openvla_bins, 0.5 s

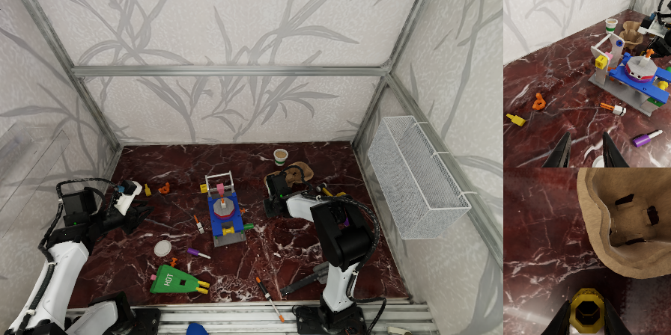R 87 152 997, -12 18 98, 96 -21 16, 32. L -325 122 791, 56 -20 81, 77 50 -41, 31. Camera 892, 0 -63 -78

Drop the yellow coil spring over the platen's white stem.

116 102 88 128 124 123 0 128 128 128 128 128 128 86
